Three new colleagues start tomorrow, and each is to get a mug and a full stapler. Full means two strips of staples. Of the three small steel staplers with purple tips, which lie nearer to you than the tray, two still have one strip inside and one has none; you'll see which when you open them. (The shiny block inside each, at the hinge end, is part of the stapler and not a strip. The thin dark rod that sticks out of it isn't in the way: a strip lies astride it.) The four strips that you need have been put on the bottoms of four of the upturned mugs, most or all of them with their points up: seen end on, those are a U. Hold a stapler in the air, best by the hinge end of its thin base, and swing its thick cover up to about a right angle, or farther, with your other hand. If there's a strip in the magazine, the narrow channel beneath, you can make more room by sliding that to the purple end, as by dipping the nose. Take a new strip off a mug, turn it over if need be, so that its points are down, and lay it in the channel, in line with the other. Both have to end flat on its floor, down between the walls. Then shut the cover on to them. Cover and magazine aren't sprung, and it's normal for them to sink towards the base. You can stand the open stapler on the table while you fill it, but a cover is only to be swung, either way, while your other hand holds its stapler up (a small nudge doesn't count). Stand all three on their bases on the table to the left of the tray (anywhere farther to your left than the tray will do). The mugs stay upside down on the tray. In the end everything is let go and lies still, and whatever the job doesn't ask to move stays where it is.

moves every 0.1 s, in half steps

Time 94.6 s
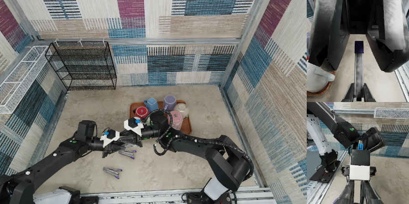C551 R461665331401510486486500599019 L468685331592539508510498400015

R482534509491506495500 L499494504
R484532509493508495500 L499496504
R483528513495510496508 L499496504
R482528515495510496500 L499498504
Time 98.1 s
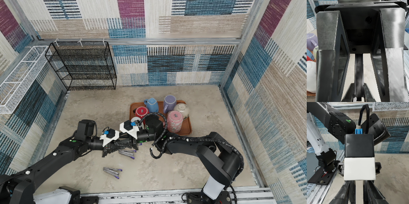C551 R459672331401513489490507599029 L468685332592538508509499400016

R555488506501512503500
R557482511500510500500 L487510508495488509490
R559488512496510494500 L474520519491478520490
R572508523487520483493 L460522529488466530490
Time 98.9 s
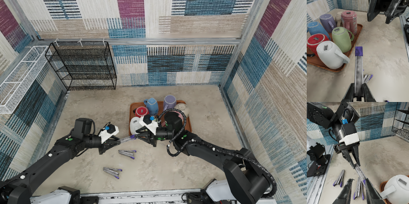C551 R481674340405527513517515597023 L459689340577558527535498406016

R577528552479544463500 L436508556493446527490
R578516557483546464500 L434506562497442520490
R580510557485546465500 L433502566500440513490
R580506555486546468500 L431500571504438506490
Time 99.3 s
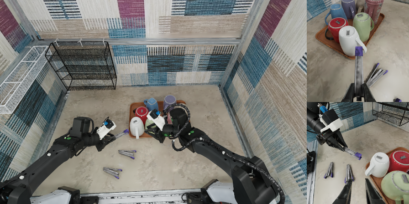C551 R493677349416544530542519589023 L450692348561567543557500418016

R581506553486544468500 L430500573508438501490
R582504551486544468500 L429510571509436499490
R583500554486544468500 L428518568510436497490
R584500552486544468500 L428524568513436494490
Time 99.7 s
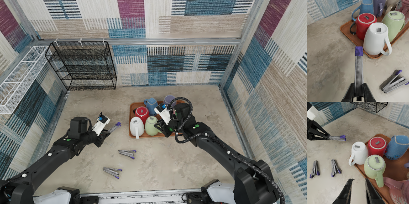C551 R505678357432559544563516576023 L441696357546566559578502437016

R584504552484544467500 L425524569517436493490
R582512550482544466500 L428524568524438491490
R584516550479544468500 L428518568531438490490
R582514550481546468500 L430514569536440487490
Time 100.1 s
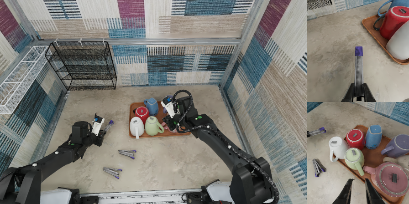C551 R516679365453571552579509561023 L431706364529564571592502461016

R582508550481546470500 L429508571543440487490
R576506550482544473500 L440498570552448484490
R573506551483544475500 L450490565563456484490
R554506533487532483500 L464466555558468486490
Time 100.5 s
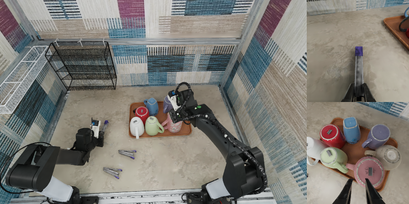C551 R526680373473580554590501544023 L424718369515555582598501481016

R533518520487522489500 L477458543550480490490
R520524509486514493500 L486448535545486492490
R511524512487510495500 L488472523534490493490
R508520513489508496500 L490494509523492495490
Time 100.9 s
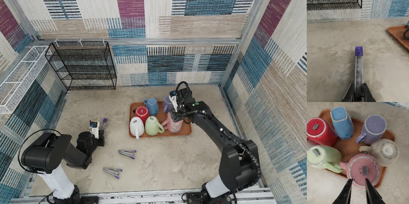C551 R529685375480585549592500539023 L423718372513544589599500485016

R507508511494506498500 L490484509520494496490
R506498508498506499500 L490476509518494498490
R504490506500506500500 L490476509516494497490
R504490506 L490490505511494499490
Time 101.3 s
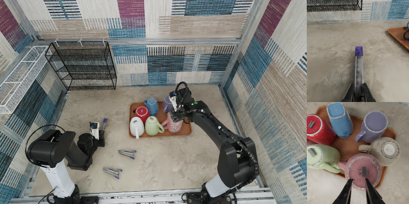C551 R529687375481586548592499538023 L423719373513541590599500485016

R504490506 L489502501504494499490
R502490505 L489502501504494499490
R502492505 L489500501504494499490
R503496503 L489502501504494499490
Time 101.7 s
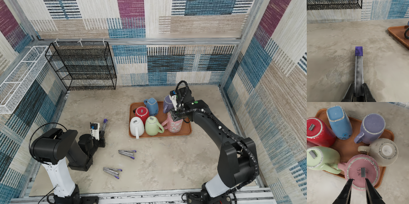C551 R529685376481585549593499537023 L423720373513540591599500485016

L489502501503494499490
L490502499500494500490
L490502499
L490502499
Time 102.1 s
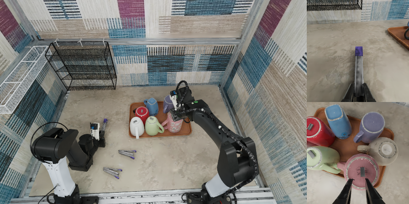C551 R530685376482586548593499536023 L423720373513540591599500486016

L490502499
L490502499
L491502497
L492502497
L494502498
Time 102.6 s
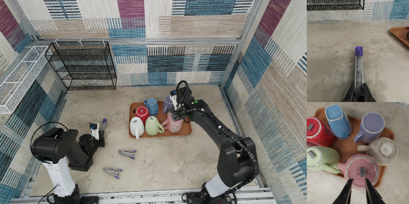C551 R530685376482586548593499536023 L422720373511540591599500488016

L497502497
hold
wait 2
R496478488499496504500 L503500491492502499490
R493454477500494506500 L506498483484506499490
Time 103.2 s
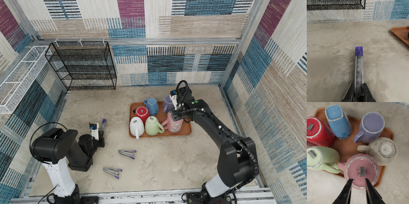C551 R530685376482586548593500536023 L422720372511541591599500488016

R482450466506484513507 L524476474486518497490
R468454457514474520507 L542452470491530495490
R468466457514472520500 L546454476496532494490
R458480456518464521500 L557460469499542496490
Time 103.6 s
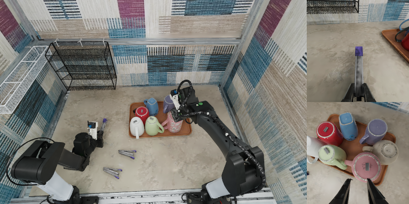C551 R528679372474583550591503541029 L424713369517543589598498482016

R449486459521458524500 L565470459499552497490
R442488453524452527500 L573470447499560497490
R437480449529450531500 L578458446501562496490
R437474451531450532500 L578458445503564497490
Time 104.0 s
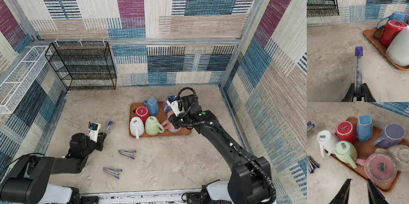C551 R523680365458576549582509556029 L432708362536544582592495462016

R437474449531448532500 L578464440501564496490
R437474449531448532500 L576464439501564496490
R439476445532448530500 L576460439501566496490
R439474443534448531500 L575452441504566495490
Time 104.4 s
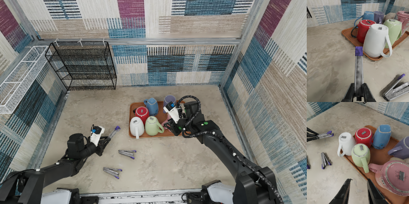C551 R516680357437563545566512574029 L442704352559544567577492437016

R440472441534446531500 L574444445506566494490
R440472441533446533500 L575442443506564494490
R441474437533446533500 L575442441506566494490
R442474435535446533500 L576440439506566494490
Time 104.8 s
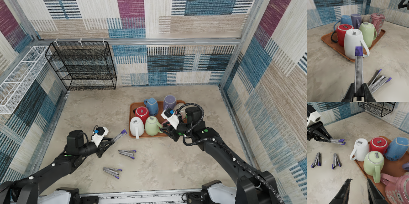C551 R510679352423551539551511586029 L449699346573543553562492422016

R441472431536446531500 L576440439508566494490
R442470429536446531500 L574440439511564493490
R444472428536446531500 L571438440511564493490
R446482430531450528500 L568438443513562494490
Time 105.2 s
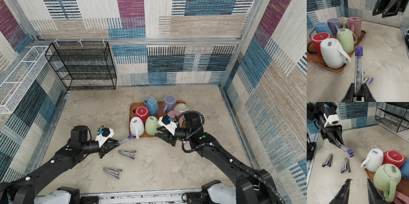C551 R502678344410535525528504596029 L459692339585542530536494407016

R450490436524454523500 L562440449513558492490
R458498445517460519500 L552452454511550493490
R464504456511468512500 L536468464505536491490
R468508464507474509500 L524474472503526491490
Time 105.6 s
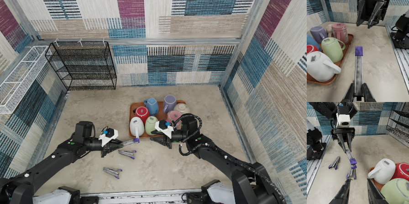C551 R496678340405528513514500599029 L465688334589542517520497402016

R469508466504476506500 L518476479503518491490
R472510471503480503500 L516474484503516491490
R476506473501482503500 L518472485503516491490
R476500477503482503500 L517472487503516491490
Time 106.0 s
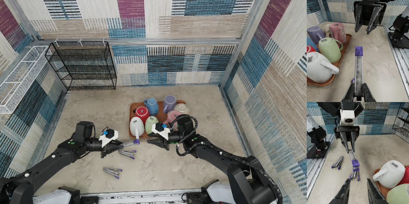C551 R493681338404529508508501600029 L465687333590542514517497401016

R476496479505482504500 L515474488503512491490
R477496480505482504500 L510484491503508492490
R482494479505484504500 L506492494501506496490
R488492479504488506500 L503494497
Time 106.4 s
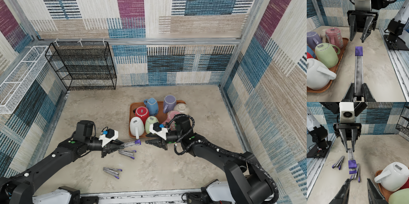C551 R491682338404529505505501600029 L467685332592538510512498401016

R490492480504488506500
R492492480502488505500
R492494480502488505500
R492494480502490505500
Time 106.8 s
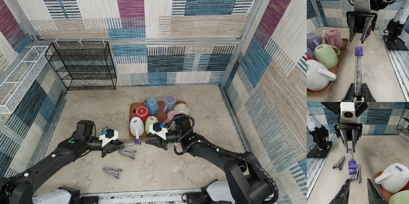C551 R491681337404528503504501600029 L467684332592538510511498401016

R493494483503492503500
R496496488501494503500
R500500494
R501500496
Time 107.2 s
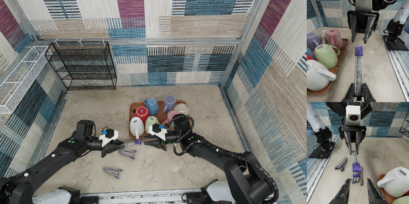C551 R490681336404527501501500600029 L467684332592538510511498401016

hold
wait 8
R488504498500496500500
R473504497499492497500
R461504495499488497500
